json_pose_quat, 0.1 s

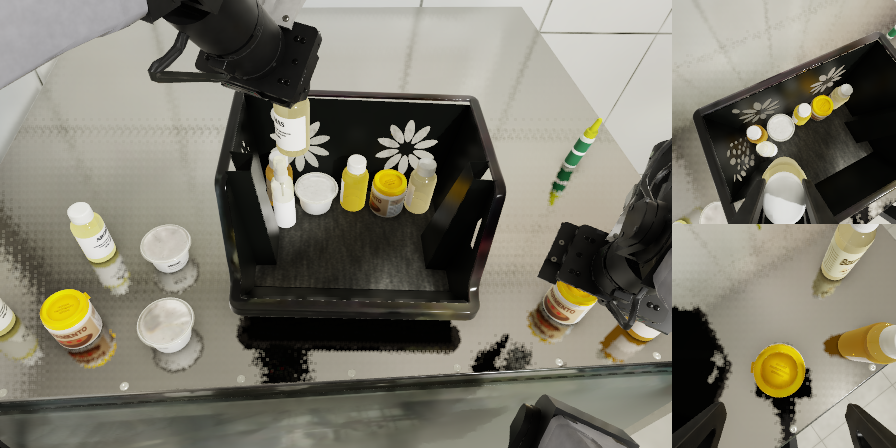R 188 -363 103, 39 -33 -86, -62 -79 3, 85. L 358 -17 269, 53 -36 -77, -54 -84 1, 27. Camera -74 3 556, 63 -12 -76, -12 -99 5
{"right": {"position": [0.188, -0.363, 0.103], "rotation": [0.099, 0.912, -0.312, 0.246], "gripper": 0.085}, "left": {"position": [0.358, -0.017, 0.269], "rotation": [0.103, 0.901, -0.265, 0.326], "gripper": 0.027}}

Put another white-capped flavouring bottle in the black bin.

{"right": {"position": [0.201, -0.366, 0.096], "rotation": [0.087, 0.911, -0.284, 0.285], "gripper": 0.086}, "left": {"position": [0.360, -0.062, 0.253], "rotation": [0.120, 0.882, -0.304, 0.339], "gripper": 0.000}}
